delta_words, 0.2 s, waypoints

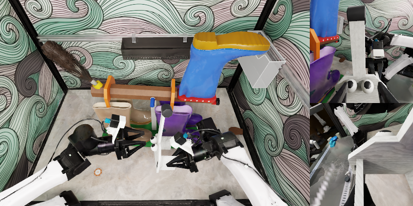R 44 631 243, -92 34 -20, -9 31 95, 8. L -54 550 299, 99 -1 17, 16 -26 -95, 47. Camera 888, -1 77 64, 100 1 0

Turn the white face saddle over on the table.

R left 5 up 6 near 3 tipaway 2 ccw 3 tipleft 5 close 8 L right 0 tipaway 0 open 1
